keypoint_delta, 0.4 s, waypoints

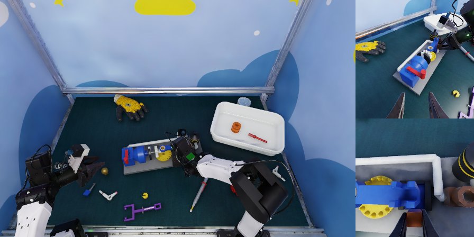R 9 824 465, -22 75 62, 97 13 19, 18. L -296 685 355, 65 38 66, 71 1 -71, 32. Camera 883, 0 77 64, 100 0 0

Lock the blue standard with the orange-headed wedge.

R487509494544507508508497500 L500498501504502494499502501
